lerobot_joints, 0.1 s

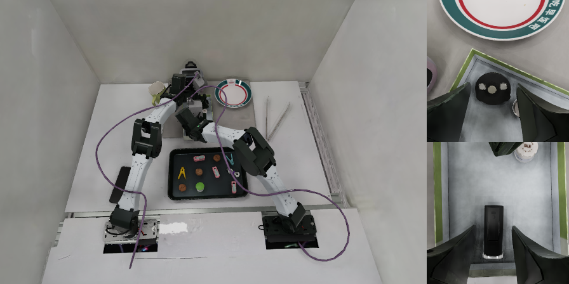R joints 46 136 105 -17 33 31, 457 57 41, 77 2 -64, 3 -100 1, 46. L joints -18 158 138 -14 41 23, 614 16 45, 40 -80 -45, -89 -45 2, 56. Camera -160 4 969, 50 -2 -87, -3 -100 1
{"right_j1.pos": 46.3, "right_j2.pos": 136.3, "right_j3.pos": 104.8, "right_j4.pos": -16.9, "right_j5.pos": 33.2, "right_j6.pos": 31.1, "right_grip.pos": 53, "left_j1.pos": -18.2, "left_j2.pos": 158.1, "left_j3.pos": 138.3, "left_j4.pos": -14.5, "left_j5.pos": 41.2, "left_j6.pos": 23.3, "left_grip.pos": 65}

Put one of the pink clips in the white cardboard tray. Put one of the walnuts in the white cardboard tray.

{"right_j1.pos": 46.2, "right_j2.pos": 136.1, "right_j3.pos": 104.9, "right_j4.pos": -17.4, "right_j5.pos": 32.6, "right_j6.pos": 30.9, "right_grip.pos": 53, "left_j1.pos": -18.1, "left_j2.pos": 158.1, "left_j3.pos": 138.6, "left_j4.pos": -15.0, "left_j5.pos": 41.6, "left_j6.pos": 23.7, "left_grip.pos": 71}
